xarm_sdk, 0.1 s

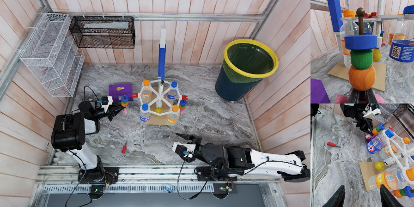R 98 -81 236, 54 75 -40, 80 -29 53, 49. L 317 185 155, 32 -95 0, -95 -32 -1, 8. Camera -130 20 947, 50 -1 -86, -1 -100 1
right.set_servo_cartesian([97.7, -80.9, 235.9, 126.9, -48.7, 114.8])
right.set_gripper_position(460)
left.set_servo_cartesian([317.1, 185.0, 155.4, -69.6, -89.3, 178.3])
left.set_gripper_position(72)

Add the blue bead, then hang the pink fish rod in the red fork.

right.set_gripper_position(470)
left.set_servo_cartesian([316.5, 180.8, 158.7, -69.3, -89.3, 177.9])
left.set_gripper_position(0)
